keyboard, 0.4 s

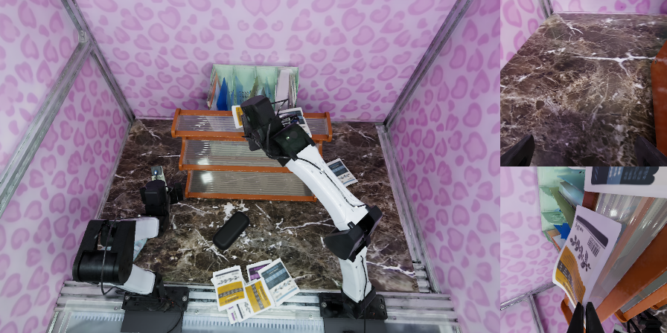R -3 628 534, -25 59 77, 18 81 -56, 3. L -328 912 481, -22 53 82, 97 9 21, 90. Camera 973, -1 85 53, 100 1 0

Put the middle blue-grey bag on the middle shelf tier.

R> d5 f18 s24 z31
